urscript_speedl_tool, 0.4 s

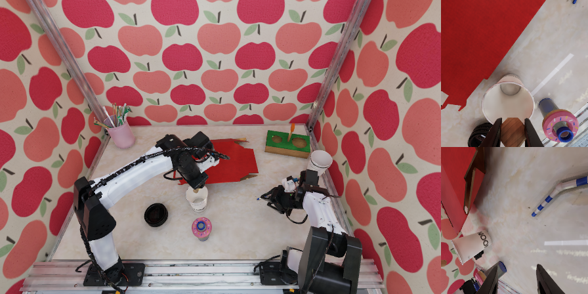R 167 773 376, -62 70 35, 58 71 -39, 39. L -91 683 402, 19 98 12, 66 -3 -75, 22. Camera 861, -1 76 65, 100 2 0

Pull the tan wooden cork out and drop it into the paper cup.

speedl(in_tool([0.057, 0.038, -0.043, -0.25, 0.11, 0.68]), a=5) # right
rq_move(156) # right
speedl(in_tool([0.000, -0.001, 0.000, 0.01, 0.00, 0.00]), a=5) # left
rq_move(224) # left
